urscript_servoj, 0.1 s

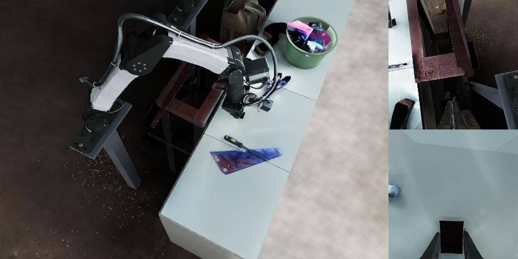R joints 36 128 95 -46 8 30, 391 -53 14, 23 1 -97, 9 -100 1, 27. L joints 1 83 69 -86 34 104, 208 219 177, -12 -56 -82, -98 19 1, 0. Camera 479 -577 876, -20 41 -89, 89 45 1
servoj([0.6258, 2.2299, 1.6573, -0.8081, 0.1373, 0.5182]) # right
rq_move(180) # right
servoj([0.0179, 1.4455, 1.2120, -1.4980, 0.5959, 1.8224]) # left
rq_move(255) # left

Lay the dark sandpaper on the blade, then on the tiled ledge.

servoj([0.6264, 2.2293, 1.6631, -0.8133, 0.1366, 0.5173]) # right
rq_move(202) # right
